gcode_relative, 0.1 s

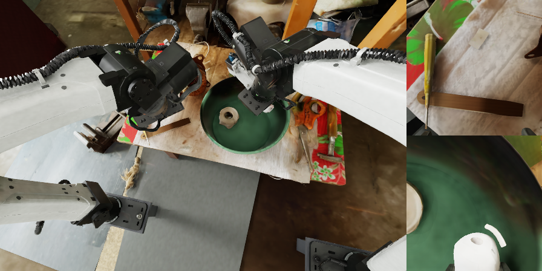R 355 -42 419, 35 4 -94, 75 -62 25, 31. L 270 210 445, 34 30 -89, 63 -78 -2, 67. Camera 56 -1 877, 34 17 -92, 20 -97 -10

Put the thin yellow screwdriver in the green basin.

T1 G91 G1 X-0.4 Y0.6 Z-10.6 A0.3 B0.0 C0.1 S0.0
T2 G91 G1 X-3.6 Y12.2 Z-7.2 A-0.1 B0.6 C-0.2 S66.7
